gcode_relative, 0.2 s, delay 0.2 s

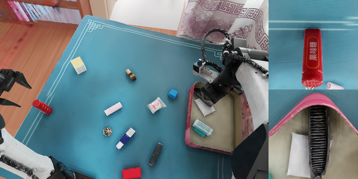R 432 -174 80, 4 1 -100, 81 -58 2, 51. L 204 457 132, 2 -37 -93, 100 2 1, 67. Camera 94 18 699, 40 13 -91, 30 -95 0

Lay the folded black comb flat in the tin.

T1 G91 G1 X-0.5 Y0.6 Z0.9 A0.0 B0.1 C0.0 S51.3
T2 G91 G1 X-0.6 Y-0.1 Z0.0 A0.0 B0.0 C0.0 S68.1
